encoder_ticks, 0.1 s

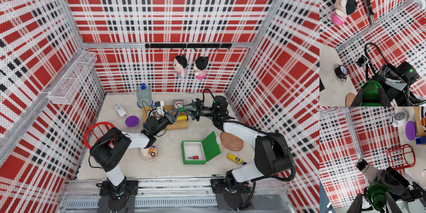R joints 14 85 51 27 -62 96, 338 -64 269, 23 97 -6, -24 -1 -97, 31. L joints -40 95 40 68 13 -61, 334 -26 264, 58 -78 22, -53 -17 83, 21. Camera -140 91 837, 66 -2 -75, -2 -100 1
2211,3015,2629,2354,1340,3142,31,1589,3132,2507,2822,2192,1358,21

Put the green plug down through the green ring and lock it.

2149,2969,2595,2320,1280,3125,32,1589,3131,2506,2836,2192,1358,10
